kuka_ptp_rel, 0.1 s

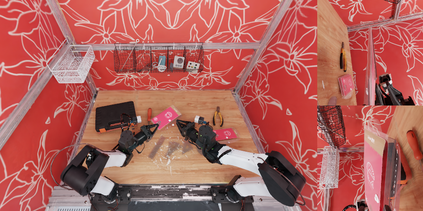R joints 40 77 29 39 0 90, 310 -48 191, 77 62 -15, -11 -10 -99, 19. L joints -27 84 18 66 23 -78, 298 73 178, 64 -77 1, -16 -12 98, 9. Camera -133 58 875, 64 0 -77, 0 -100 -1

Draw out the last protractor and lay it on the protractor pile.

R: PTP_REL {A1 0.10, A2 0.76, A3 -0.35, A4 1.46, A5 0.14, A6 0.01}
R: GRIP(17.8)
L: GRIP(5.4)
